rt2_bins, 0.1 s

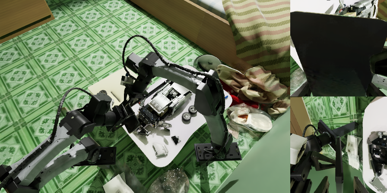R 189 117 444, -46 54 -71, 31 -66 -69, 37. L 127 124 425, 30 -64 -71, 31 -64 70, 77. Camera -181 34 1121, 52 1 -86, -3 -100 -3

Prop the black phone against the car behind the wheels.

0 128 128 128 127 128 128 167 128 128 128 128 128 128 157
